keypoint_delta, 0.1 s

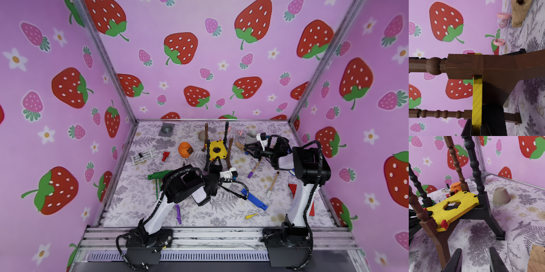R 232 764 548, -94 8 34, 35 25 90, 27. L 70 784 486, 22 0 97, 0 100 0, 8. Camera 882, -1 77 64, 100 1 0

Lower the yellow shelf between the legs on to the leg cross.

R500500500498499496502501504 L495500502512492497512508497
